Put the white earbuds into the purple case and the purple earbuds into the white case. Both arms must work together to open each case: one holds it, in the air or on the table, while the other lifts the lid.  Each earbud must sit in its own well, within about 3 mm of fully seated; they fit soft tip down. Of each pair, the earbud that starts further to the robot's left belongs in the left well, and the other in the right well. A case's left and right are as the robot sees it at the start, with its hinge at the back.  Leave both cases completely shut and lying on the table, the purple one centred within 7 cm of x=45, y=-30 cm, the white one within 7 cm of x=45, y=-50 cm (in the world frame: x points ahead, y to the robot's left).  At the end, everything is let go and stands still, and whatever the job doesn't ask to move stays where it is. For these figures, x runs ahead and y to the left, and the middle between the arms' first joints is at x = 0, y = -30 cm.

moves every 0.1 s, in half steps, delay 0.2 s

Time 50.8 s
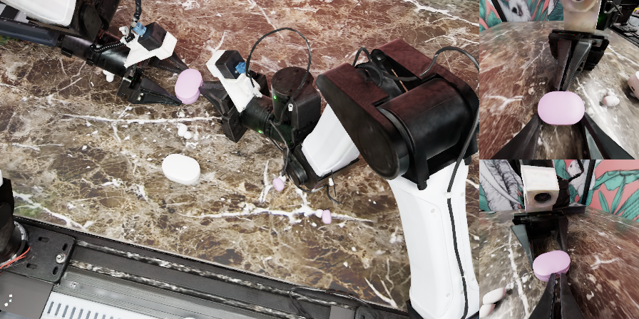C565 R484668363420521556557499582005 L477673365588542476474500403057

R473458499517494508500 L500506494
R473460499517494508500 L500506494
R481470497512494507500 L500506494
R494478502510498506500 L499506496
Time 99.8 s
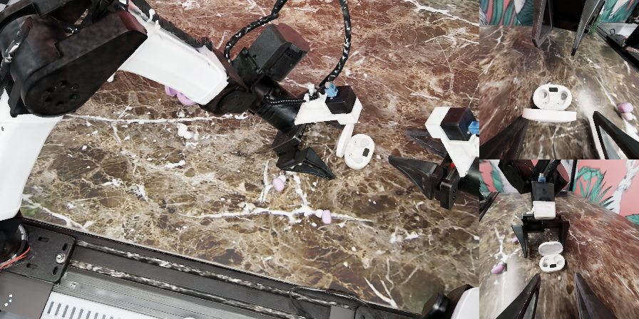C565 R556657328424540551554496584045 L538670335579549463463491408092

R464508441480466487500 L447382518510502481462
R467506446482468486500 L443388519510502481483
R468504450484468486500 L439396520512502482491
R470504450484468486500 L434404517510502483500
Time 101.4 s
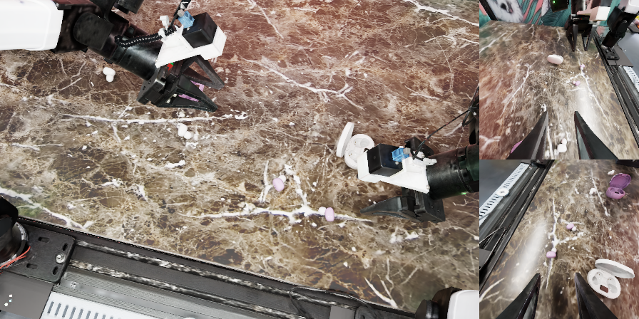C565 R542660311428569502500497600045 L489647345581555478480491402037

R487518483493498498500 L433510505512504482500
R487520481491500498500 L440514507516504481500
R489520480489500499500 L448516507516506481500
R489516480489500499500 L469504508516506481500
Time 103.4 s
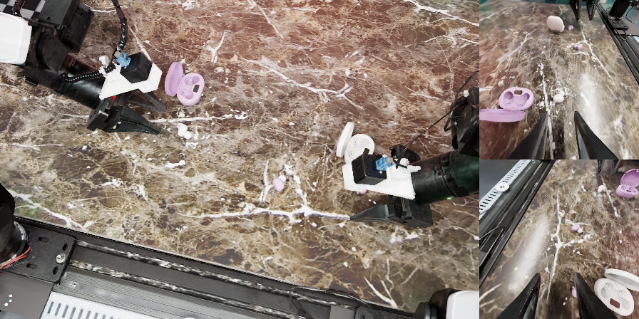C565 R539664310428570499497498600045 L469666345581557482482495402037

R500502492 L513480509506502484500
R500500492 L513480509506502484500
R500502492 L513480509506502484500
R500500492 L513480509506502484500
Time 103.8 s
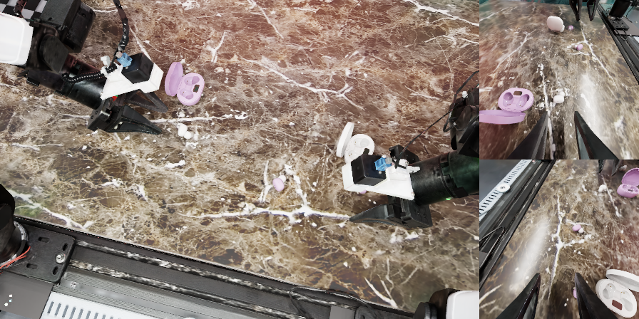C565 R539664309428570499497498600045 L469666345581556483483494402037

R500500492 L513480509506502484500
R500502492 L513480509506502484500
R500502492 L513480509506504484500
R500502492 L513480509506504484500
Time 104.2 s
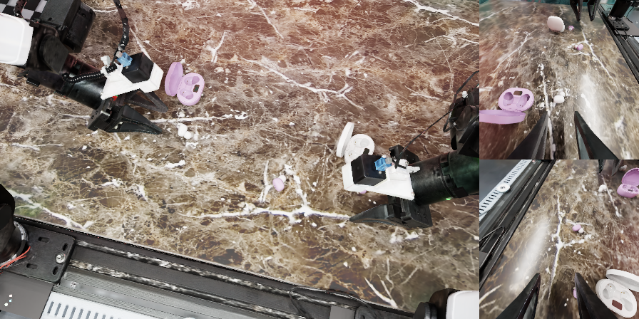C565 R539664309428570499497498600045 L469666346581556483483494402037

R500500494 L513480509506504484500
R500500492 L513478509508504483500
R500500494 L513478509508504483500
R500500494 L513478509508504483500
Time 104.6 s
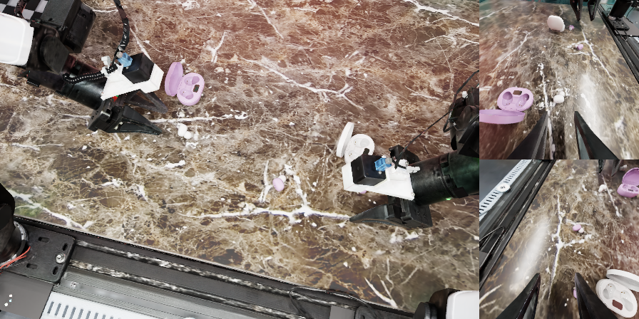C565 R539664309429570499497498600045 L469666345581556482483494402037

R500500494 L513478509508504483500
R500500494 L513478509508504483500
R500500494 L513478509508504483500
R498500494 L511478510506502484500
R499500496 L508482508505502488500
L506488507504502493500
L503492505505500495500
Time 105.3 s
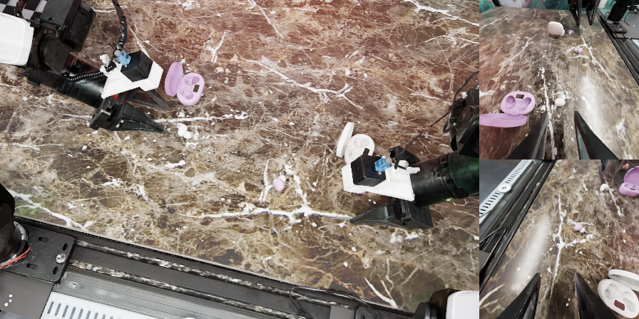C565 R539664309429570498497500600045 L471665346583553482482496402037

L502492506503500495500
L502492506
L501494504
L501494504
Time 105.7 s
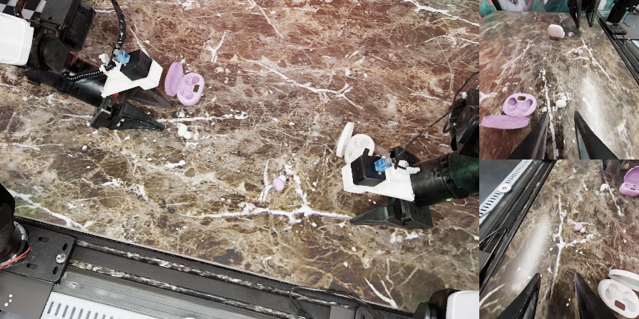C565 R539664309429570498497500600045 L471664346583552483482497402037

R510480508499500498486 L507502502501500498504
R523460517499502496486 L515512500501498498500
R546456540502502493492 L522522498
R559462553506500490500 L526528495499496498500
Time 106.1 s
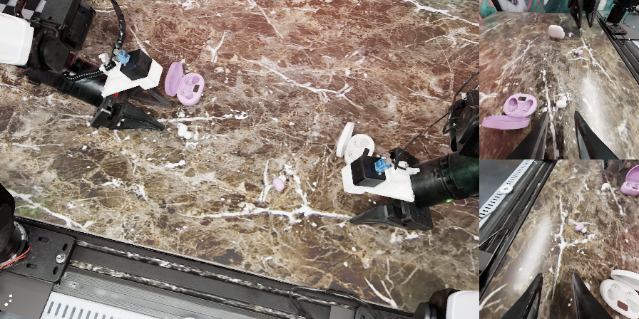C565 R540663308429570496497503600032 L472665346584552483481498402040

R560478546504498491500 L523526502501494498500
R542488528502496493500 L517516510504494499500
R532500521502496493500 L514512515504492499500
R527508518505496495500 L512512515504494501500
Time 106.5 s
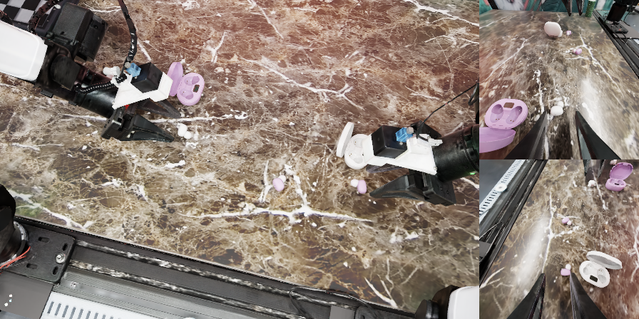C565 R548658316432573498500502600032 L475669343584551482481496402040

R528514522505498495500 L509516510502494501500
R527514524507498494500 L506516509502494501500
R525510526509498494500 L504514509503494503500
R524506527511498495500 L504510509505494503500
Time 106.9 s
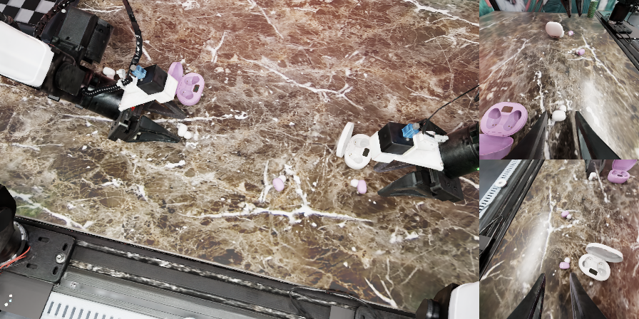C565 R550661316432574495499506600032 L476671344585550483482497402040

R522508529513498495500 L505510511505494503500
R522510527513498495500 L503512510503494503500
R522512527513498495500 L501514510503494505500
R522512527513498495500 L501514510503496505500
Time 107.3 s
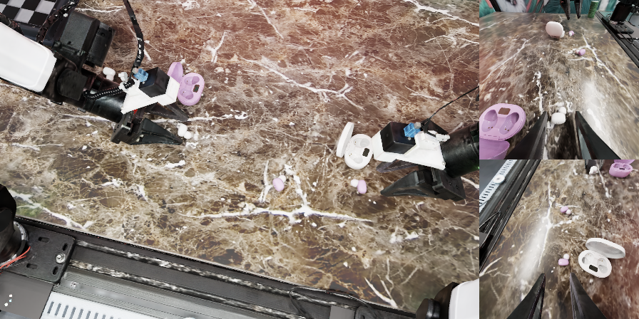C565 R551663317433574495499506600032 L477671344586549483482497402040

R519506524511498495500 L501512510503496505500
R516502523512498497500 L499510511503496505500
R514500523512498497500 L499508511503496505500
R514498523512498497500 L499506511505496505500
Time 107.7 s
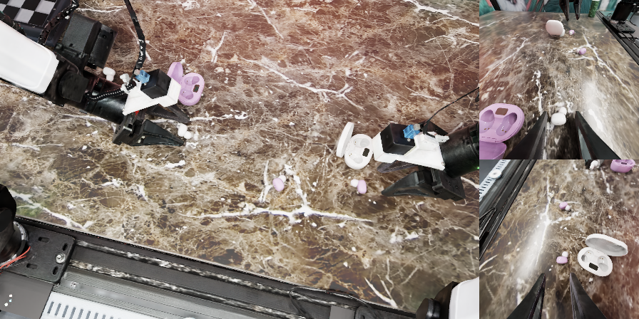C565 R552664318434575495499506600032 L478672344585549483483497402040

R514498523512498497500 L499506511503496505500
R514498521512500497500 L499506511503496505500
R514498521512500497500 L499506511505496505500
R514498521512500497500 L499506511503496505500
R511498520512500497500 L499506511503496505500
R511498520510500497500 L499506511503496505500
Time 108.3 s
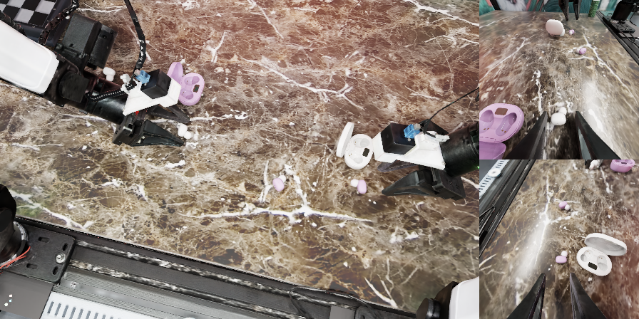C565 R552664318434575495499505600032 L478672344585549483483497402040

R511496518510500497500 L499506511503496505500
R511496518510500497500 L499506511503496505500
R511496518510500497500 L501506510503496503500
R511496518510500497500 L500502508
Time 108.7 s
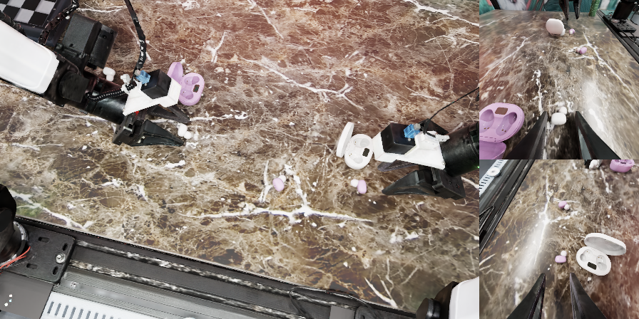C565 R553664318434575496499505600032 L477673344585550484483497401040

R511496518510500497500 L502500506
R511496518510500497500 L501500504
R511496518510498497500 L501500504
R508496514508498498500
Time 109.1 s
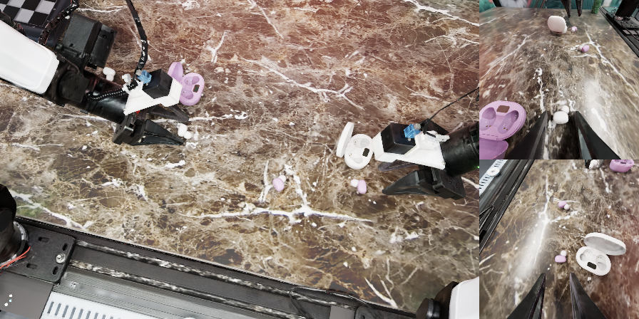C565 R553664319434575496499504600032 L477673345585551485484497401040

R504498509
R503500503
hold
hold
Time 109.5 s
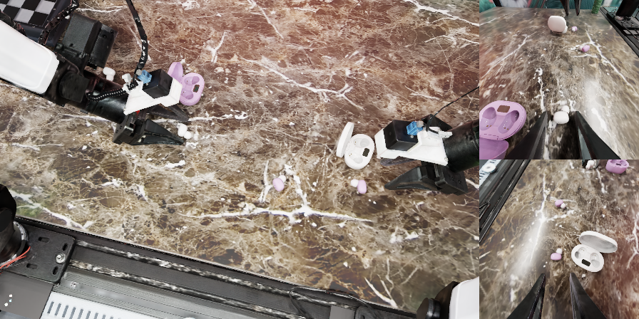C565 R554664320435576498498501600032 L477673345585551485484498401040

hold
hold
hold
hold
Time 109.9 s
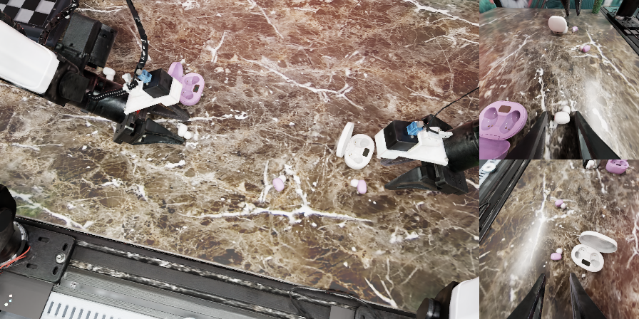C565 R554664320435576498498501600032 L477673345585551486484498401040

hold
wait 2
R493510498
R485518498
R474528494500502500500
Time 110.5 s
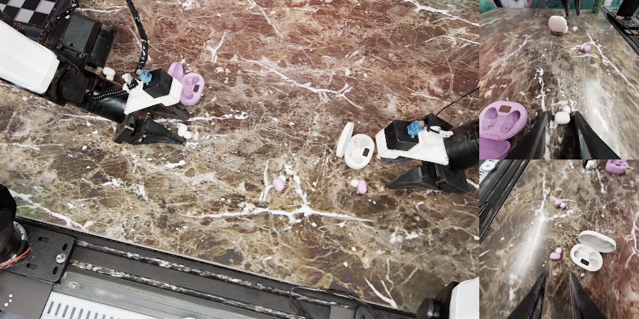C565 R554664321435576499498500600032 L477673345585551486484498401040

R468534488
R465532486495504503500
R474522494497506503500
R477518498499506502500
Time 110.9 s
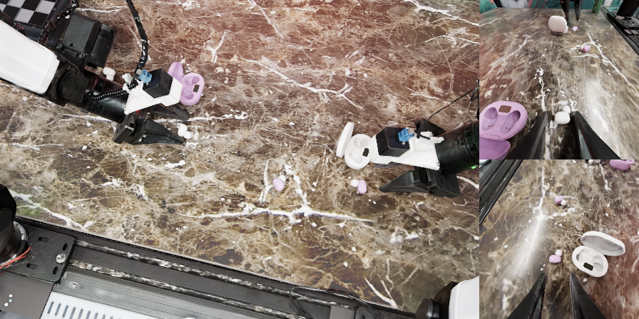C565 R552668320436577499497499600032 L477673345585551486484498401040

R476518496497506505500
R475518492497506505500
R477516491495506505500
R477516491495504505500
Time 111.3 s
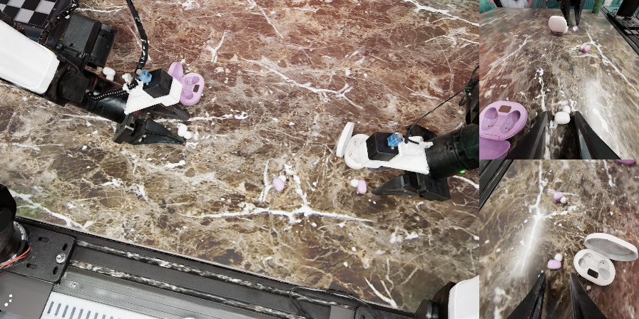C565 R550671320437578500499499600032 L477673345585551486485498401040

R478516493498504507500
R480512493496504507500
R481506490496504507500
R483502492496502507500
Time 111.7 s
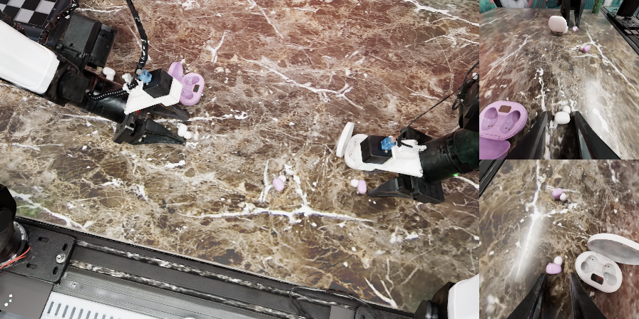C565 R549673320437578501500499600032 L477673345585551486485498401040

R483502492498502507500
R483502492498502507500
R483502492498502507500
R483502492498502507500
R483502492498502507500
R483502492498502507500
R485502491
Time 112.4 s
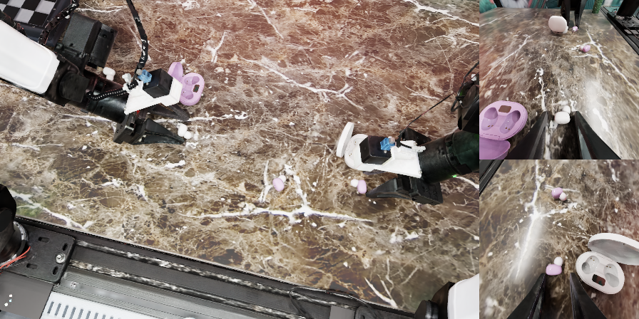C565 R549673320437577501501499600032 L477673345585551486485498401040

R492502494
R497502497
hold
hold
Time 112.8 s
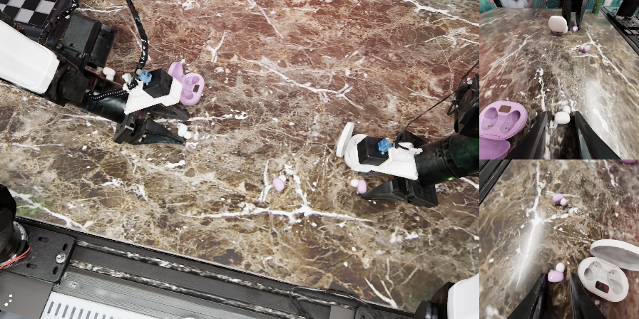C565 R547673320434576501501500600032 L477673345585551486485498401040

hold
hold
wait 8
R501502498499498498483 L500500500500500500475
R501502498499498498483 L500500500500500500475
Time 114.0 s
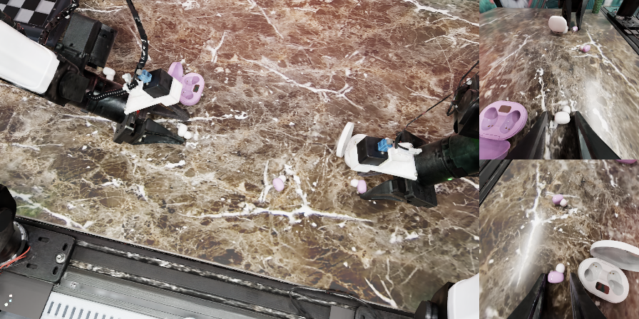C565 R547673320434575501502500600032 L477673345585551486485498401040

R504502501499500498492 L500500500500500500486
R505500503
R505502503
R505502503
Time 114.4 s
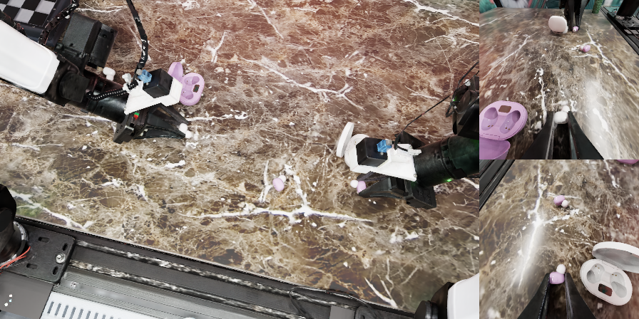C565 R547673319434575500501501600019 L477673345585551486485498401019

R505502503501500498506 L500500500500500500506
R505502503
R505492503 L500490500
R505482503 L500480500
R505466503 L500464500
R505450503 L501448502
R504430509499514490500 L503430512506486507500
R506416515497528482500 L505424517506474517500
R506414517493540475500 L505424517505464526500
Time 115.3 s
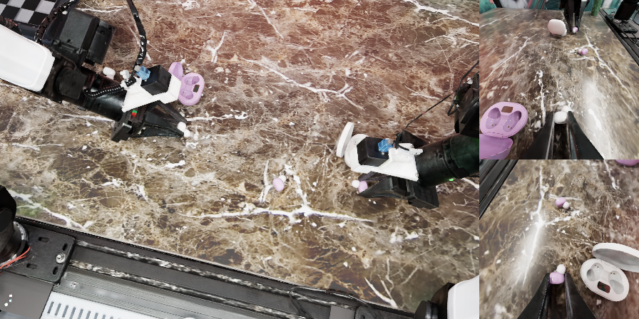C565 R547670319435576501502500600019 L477668345584552487486498401019

R509416518491548473500 L501434520500458531500
R511426520485552473500 L497444528496452534500
R514432521483556473500 L494448533495448534500
R514436523483558473500 L492450533495446534500
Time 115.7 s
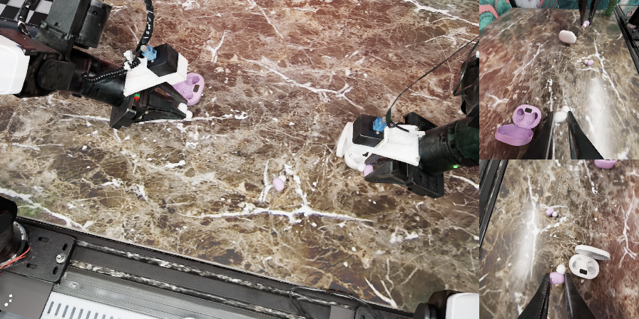C565 R546658321447584511519499598019 L479656347579562501501502400019

R517438525483558473500 L490452534496446534500
R517440525483558473500 L488454534496446534500
R519442526483558473500 L486454535496446534500
R519446524483558473500 L484456535496446534500
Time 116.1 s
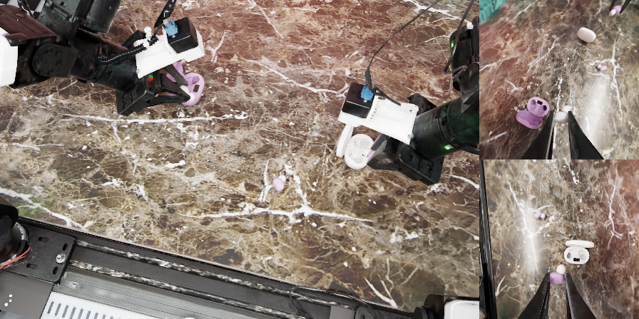C565 R547651323461591513542505591019 L480650350565574515522501402019

R518450522483558475500 L484462535496446534500
R518458522479558476500 L484474533493446535500
R518462522480558478500 L481480532491446536500
R518466522478558479500 L481482532490448534500
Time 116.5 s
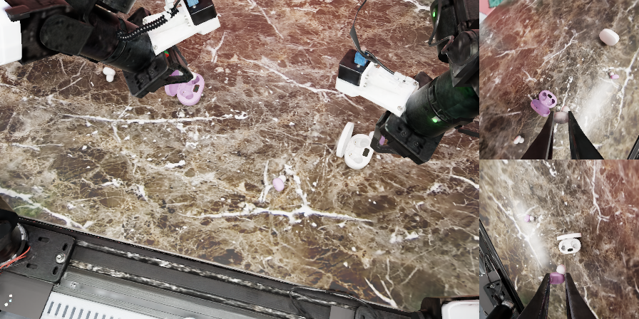C565 R547645326476596511563507577019 L481643354548584526542504409019

R516468521478556481500 L481482530490448532500
R515472519479556483500 L480486528490448532500
R515476519479556483500 L481488523488450532500
R513480517478554485500 L481494522487450530500
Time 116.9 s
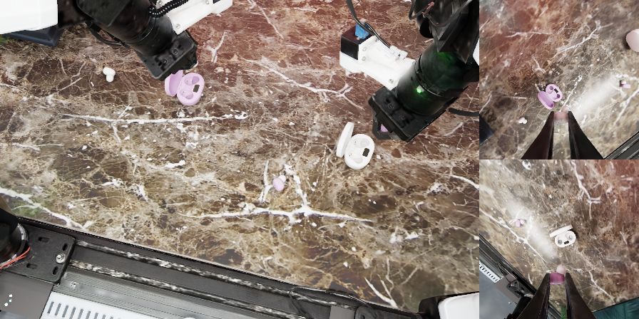C565 R548643329487599502581509558019 L481642358528592527561505421019

R511482518476554488500 L480498520485450531500
R510486516477554490500 L477504516483450531500
R510490514475552492500 L479506516481452530500
R509494512475552492500 L478512512481452530500
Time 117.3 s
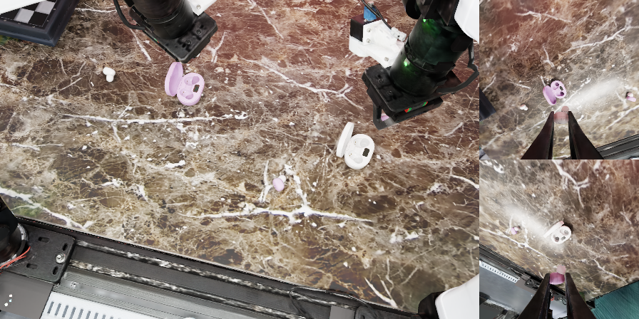C565 R549643331493599491593510534019 L482642363510597523576508435019

R507498513474552494500 L476516510478454528500
R507502513475554498500 L474522511477454529500
R507506513473554501500 L473526509476454527500
R505510511474556505500 L471530509474452525500
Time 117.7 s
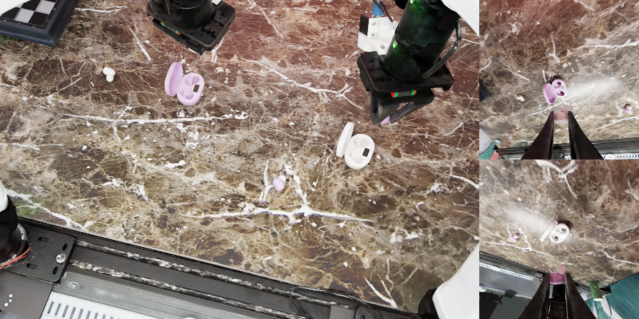C565 R549645333494597479599509511019 L484646365495599512586511451019

R501512512475554507500 L472534503471452524500
R499516511473554509500 L477530498472458520500
R497520513474554511500 L477526491473464517500
R497518511478548512500 L476522488481476513500
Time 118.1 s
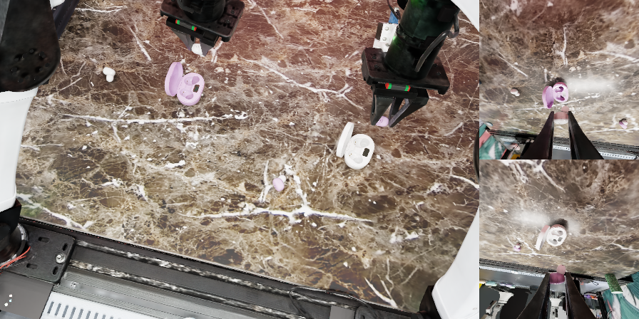C565 R550650335486594468598509485019 L484653369484599499594514469019

R496510509484540510500 L478520487488484509500
R496498509490528509500 L478514487491490506500
R496498509496518507500 L480512489493494506500
R498502509498512507500 L481510492495494505500
